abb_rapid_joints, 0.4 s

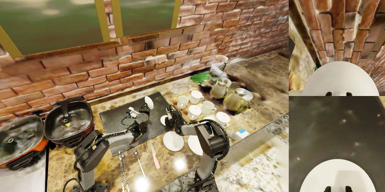R joints 14 107 46 23 -1 0, 447 -195 51, 76 21 -61, 26 -97 0, 16. L joints -50 108 65 41 -40 -90, 423 -16 250, 99 -15 -3, 2 -2 100, 16. Camera -109 25 900, 69 -4 -72, -4 -100 1
T_ROB_R: MoveAbsJ [14.2,106.9,46.5,22.9,-0.7,-0.3], vmax, fine, tool0;
T_ROB_R: g_MoveTo 16.2;
T_ROB_L: MoveAbsJ [-49.5,108.0,64.8,41.3,-40.5,-90.1], vmax, fine, tool0;
T_ROB_L: g_MoveTo 16.4;

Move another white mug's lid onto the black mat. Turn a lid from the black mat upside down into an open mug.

T_ROB_R: MoveAbsJ [14.2,106.8,46.1,21.9,-0.8,-0.6], vmax, fine, tool0;
T_ROB_R: g_MoveTo 0.0;
T_ROB_L: MoveAbsJ [-49.6,107.8,65.2,41.0,-40.5,-90.2], vmax, fine, tool0;
T_ROB_L: g_MoveTo 0.0;
